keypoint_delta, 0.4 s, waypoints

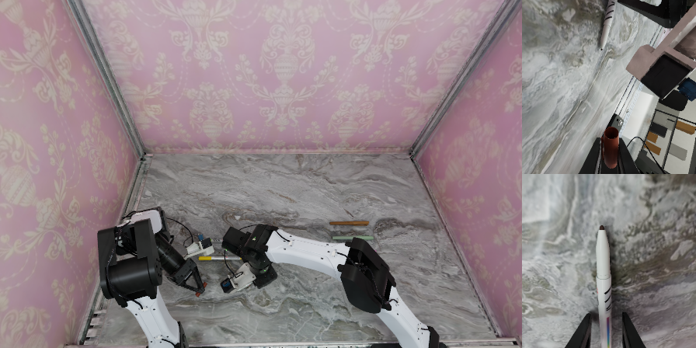R 10 877 308, 0 100 2, -50 -2 86, 25. L -156 820 254, 66 59 -47, 48 -81 -34, 13. Camera 891, 1 78 63, 100 -2 0

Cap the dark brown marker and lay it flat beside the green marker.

R500498500489500518513501477 L500500499497506503504495499
